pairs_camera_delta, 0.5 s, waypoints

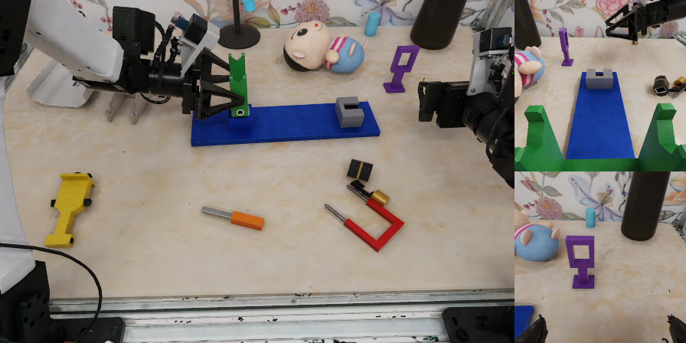R 334 -147 607, -1 -58 82, 100 -4 -2, 93. L -38 -148 617, 98 7 19, 7 76 -64, 72. Camera 481, -1 -63 -77

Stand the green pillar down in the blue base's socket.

R: position x=+0 y=+0 z=+0 | L: position x=+2 y=+8 z=+9 rotation rx=-0.6 ry=+0.4 rz=+0.2 grip=-15
